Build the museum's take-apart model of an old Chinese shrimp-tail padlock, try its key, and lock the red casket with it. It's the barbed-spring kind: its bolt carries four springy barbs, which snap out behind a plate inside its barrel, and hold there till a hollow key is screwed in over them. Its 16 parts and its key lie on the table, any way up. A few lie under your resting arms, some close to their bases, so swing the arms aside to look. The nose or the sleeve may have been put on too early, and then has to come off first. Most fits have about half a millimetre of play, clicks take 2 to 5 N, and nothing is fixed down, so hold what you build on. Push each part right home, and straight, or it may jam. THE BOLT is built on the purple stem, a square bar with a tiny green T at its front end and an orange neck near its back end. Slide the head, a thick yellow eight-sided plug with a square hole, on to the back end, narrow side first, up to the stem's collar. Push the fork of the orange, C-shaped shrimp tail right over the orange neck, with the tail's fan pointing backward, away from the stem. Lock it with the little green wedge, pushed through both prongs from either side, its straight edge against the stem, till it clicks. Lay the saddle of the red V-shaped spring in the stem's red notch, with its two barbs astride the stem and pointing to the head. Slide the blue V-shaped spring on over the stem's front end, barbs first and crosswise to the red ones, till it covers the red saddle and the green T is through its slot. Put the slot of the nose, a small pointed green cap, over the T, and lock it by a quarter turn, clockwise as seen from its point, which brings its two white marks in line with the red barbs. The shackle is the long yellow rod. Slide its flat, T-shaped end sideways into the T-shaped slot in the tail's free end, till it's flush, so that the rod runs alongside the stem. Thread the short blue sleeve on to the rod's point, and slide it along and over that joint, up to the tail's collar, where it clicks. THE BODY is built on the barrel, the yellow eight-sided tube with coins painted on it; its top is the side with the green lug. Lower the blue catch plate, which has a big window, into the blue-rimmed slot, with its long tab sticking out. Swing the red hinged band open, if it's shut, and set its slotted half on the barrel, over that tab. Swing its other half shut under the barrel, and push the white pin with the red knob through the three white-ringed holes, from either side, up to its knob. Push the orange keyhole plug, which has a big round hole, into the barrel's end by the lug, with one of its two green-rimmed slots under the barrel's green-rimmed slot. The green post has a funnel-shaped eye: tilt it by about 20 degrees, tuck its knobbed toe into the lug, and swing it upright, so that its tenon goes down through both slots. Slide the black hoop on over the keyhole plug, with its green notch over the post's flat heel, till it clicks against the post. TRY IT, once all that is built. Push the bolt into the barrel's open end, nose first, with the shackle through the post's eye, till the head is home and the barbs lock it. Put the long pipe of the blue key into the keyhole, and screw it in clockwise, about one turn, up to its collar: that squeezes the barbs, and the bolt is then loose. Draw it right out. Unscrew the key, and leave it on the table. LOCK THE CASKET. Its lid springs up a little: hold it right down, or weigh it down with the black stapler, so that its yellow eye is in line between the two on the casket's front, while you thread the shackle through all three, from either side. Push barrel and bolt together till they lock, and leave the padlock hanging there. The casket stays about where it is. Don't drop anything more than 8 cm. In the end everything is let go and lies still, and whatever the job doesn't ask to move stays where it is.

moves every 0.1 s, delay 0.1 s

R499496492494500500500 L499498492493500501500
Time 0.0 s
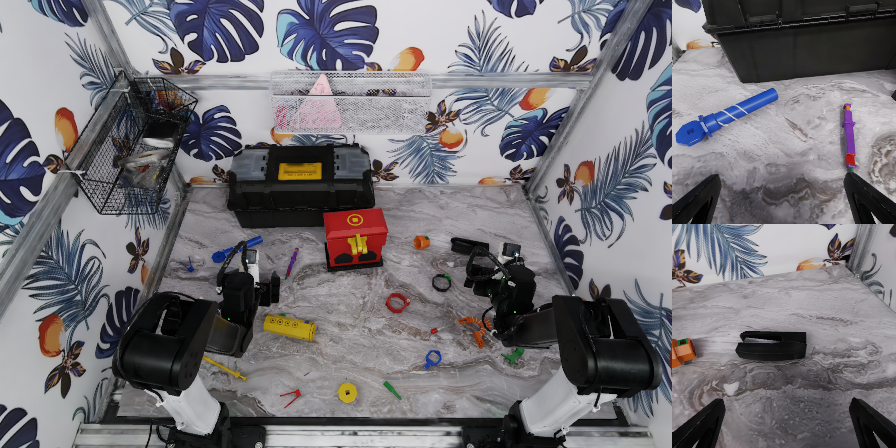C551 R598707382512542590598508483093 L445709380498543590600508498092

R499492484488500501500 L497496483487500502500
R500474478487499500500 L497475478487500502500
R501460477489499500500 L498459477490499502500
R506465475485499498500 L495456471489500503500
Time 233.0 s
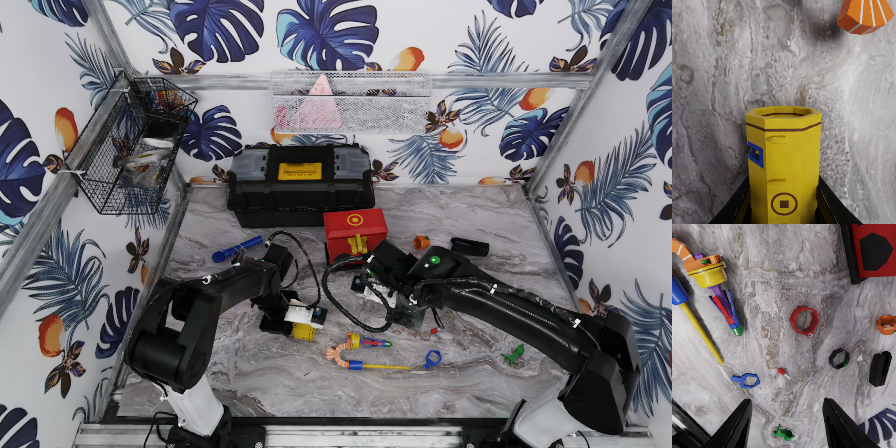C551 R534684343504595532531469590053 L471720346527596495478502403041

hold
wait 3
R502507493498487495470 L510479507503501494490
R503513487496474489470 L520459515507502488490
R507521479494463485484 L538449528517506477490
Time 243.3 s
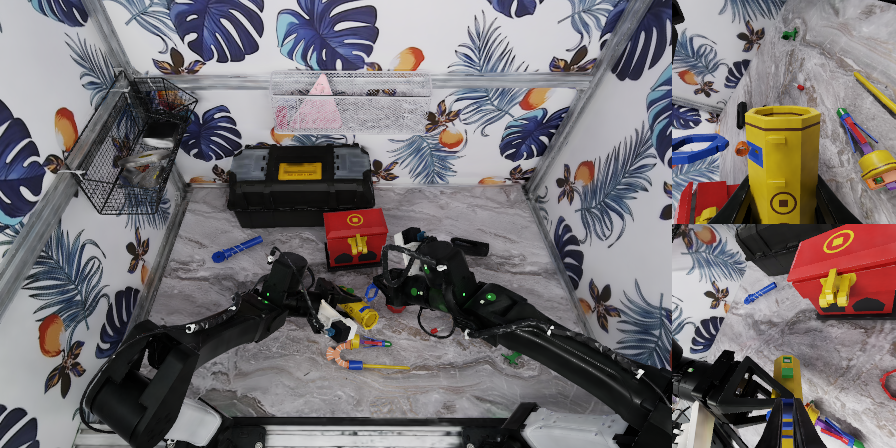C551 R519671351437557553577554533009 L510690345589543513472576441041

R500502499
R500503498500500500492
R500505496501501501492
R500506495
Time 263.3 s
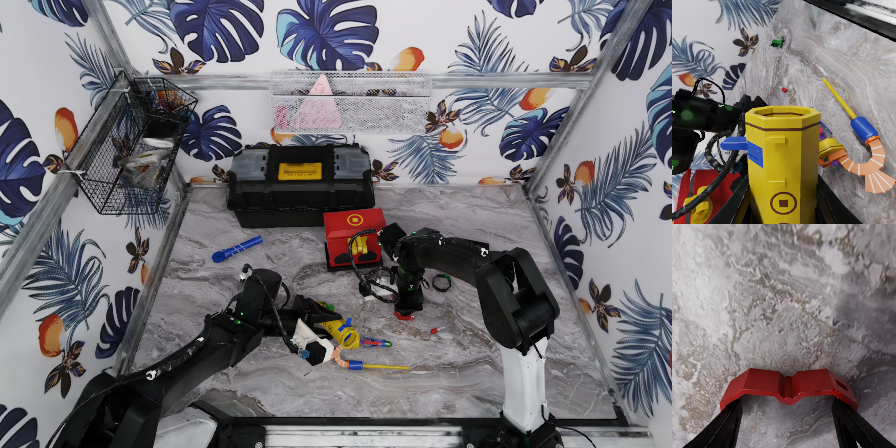C551 R541722364501600500496500600067 L498690335589543513472576441041

R501501495500530500500
R501501493500539500500
R502501490500548500500
R502501488500553500500
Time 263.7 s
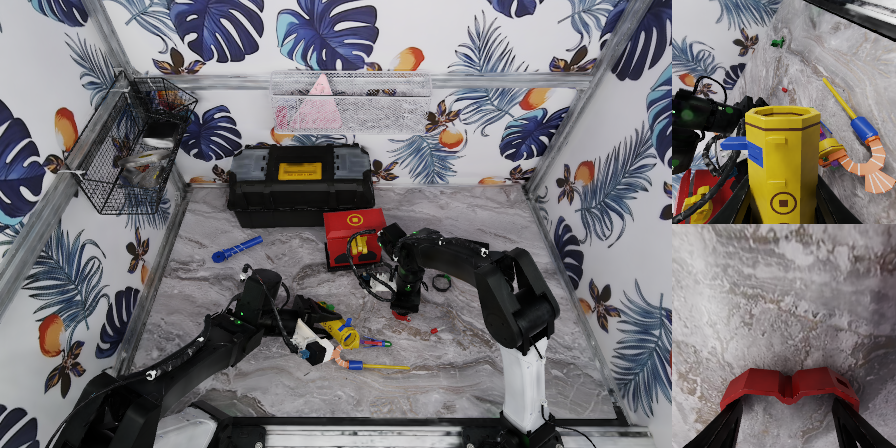C551 R541722364501600500522500598067 L498690335589543513472576441041

R501500487500555501500
R499500487500556501500
R498500488500552501500
R497501489500548501500
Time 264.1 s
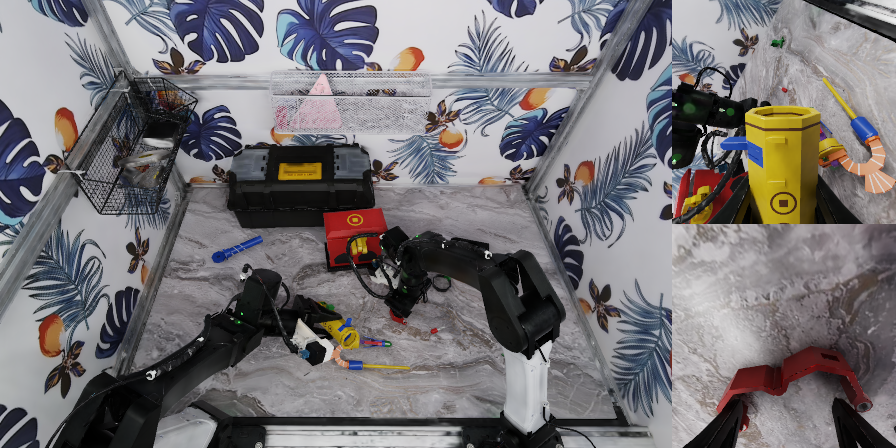C551 R542722361501600499567499574067 L498690335589543513472576441041

R497501490500538501500
R497501491500530501500
R497500493501520501500
R497500495501512501500
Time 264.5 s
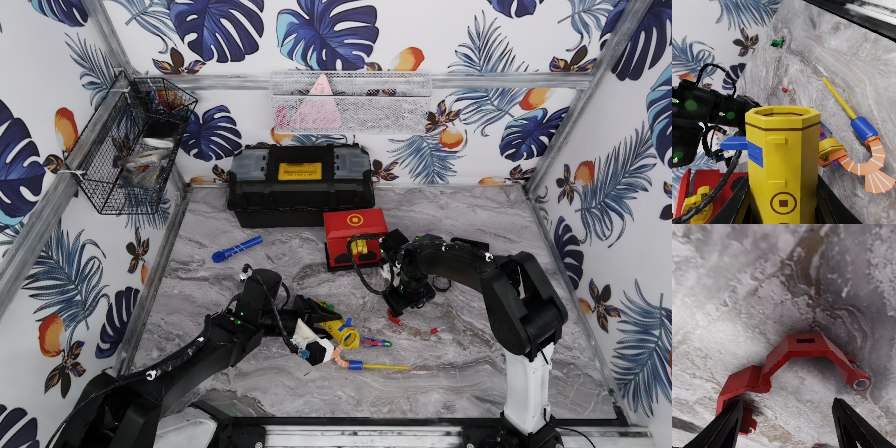C551 R542722359502600499589499545067 L498690335589543513472576441041

R498500496501506501500
R498501496500503501500
R498501496
R498501496
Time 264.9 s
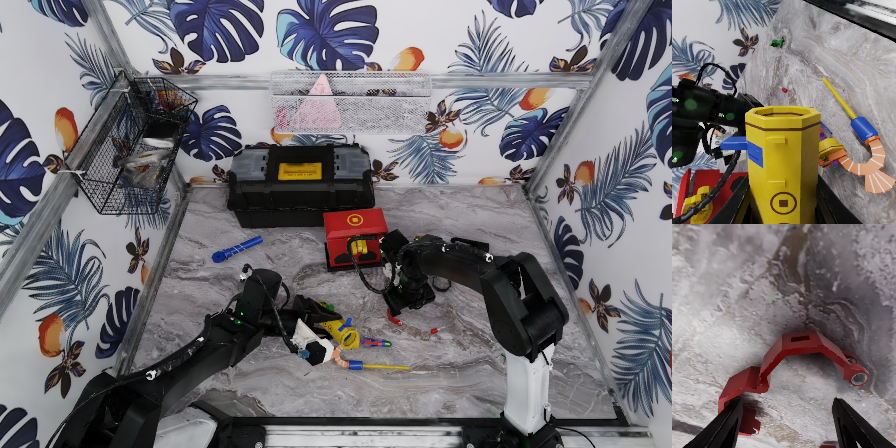C551 R542722359501600499592499539067 L498690335589543513472576441041

R498501496
R499500498
hold
hold
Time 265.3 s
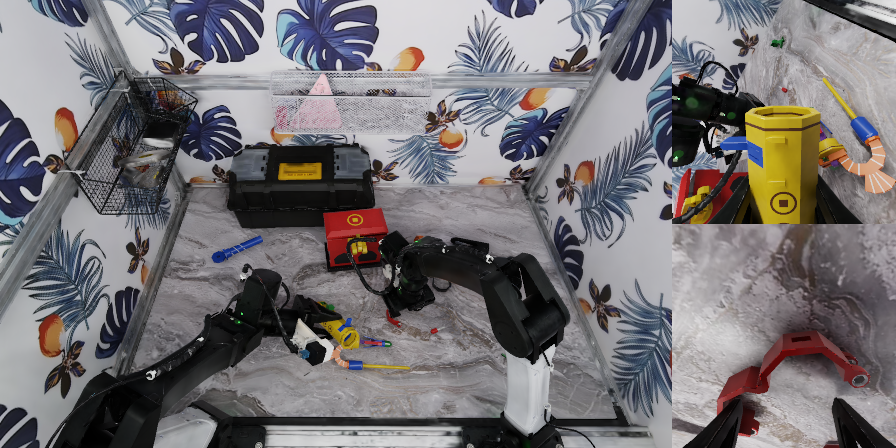C551 R542722358501600499592500538067 L498690335589543513472576441041

hold
R503483494496491500460
R505465488492481501460
R512464488487469505479
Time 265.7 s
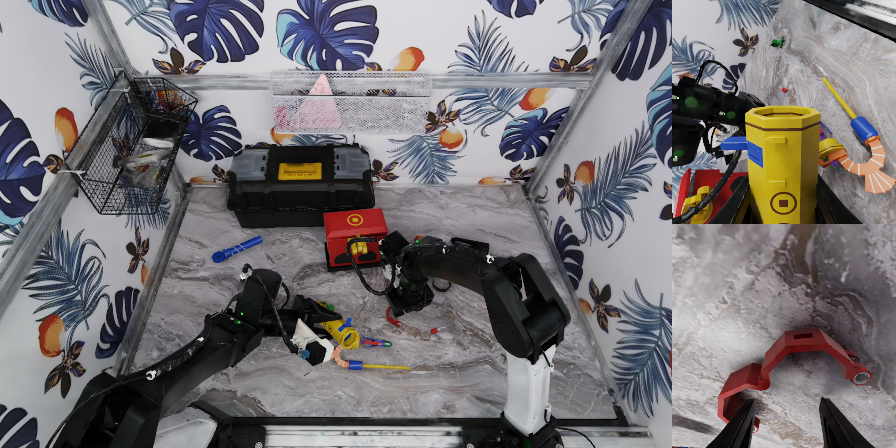C551 R542721357500600497591501541038 L498690335589543513472576441041

R518471492484461509500
R525484492481456513500
R529491490479453515500
R525494489480452520500
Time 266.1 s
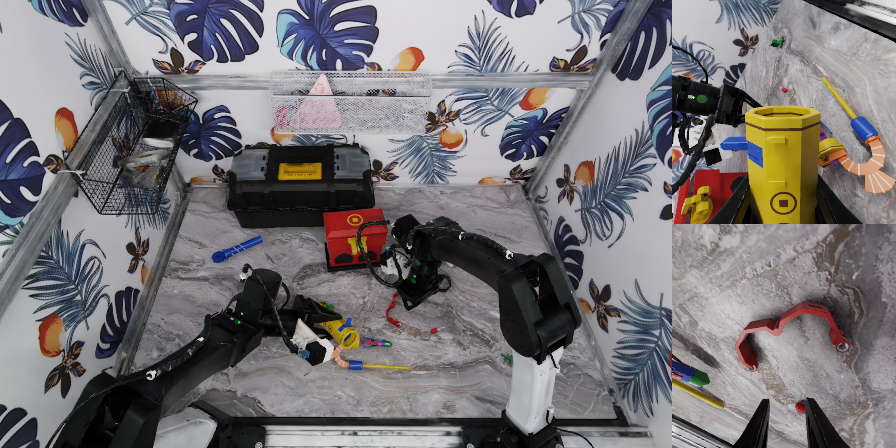C551 R546711357493599487573514567028 L498690335589543513472576441041

R521495488481451524500
R518493492486453529500
R515492497491454532500
R511494505499456533500
